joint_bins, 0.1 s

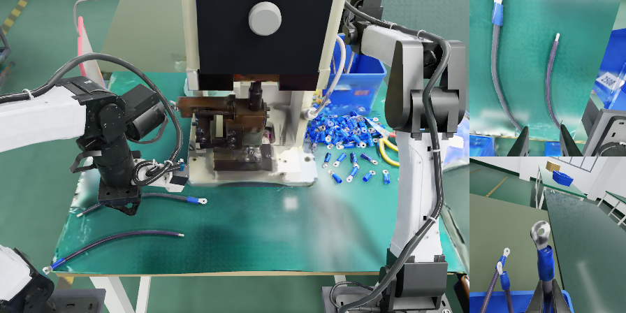R joints 1 130 108 7 11 -15, 673 -328 231, 96 -17 -24, -10 -95 29, 7. L joints -41 79 57 -66 1 44, 175 160 105, 3 -4 -100, -99 -10 -2, 29. Camera -252 -15 708, 67 -2 -74, -2 -100 2

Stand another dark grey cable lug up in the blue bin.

128 128 125 131 128 128 0 128 129 127 129 128 128 77
